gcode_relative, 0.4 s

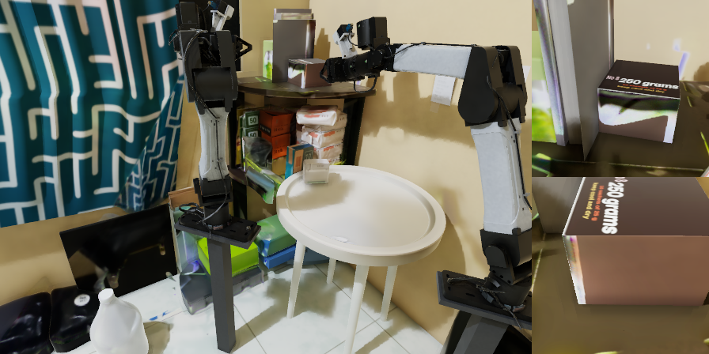R 423 137 823, 66 69 -31, 72 -69 0, 60. L 345 392 893, 86 -51 -6, -51 -86 1, 49. Camera -563 -47 987, 82 33 -47, 38 -93 1

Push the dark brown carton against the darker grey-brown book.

M2
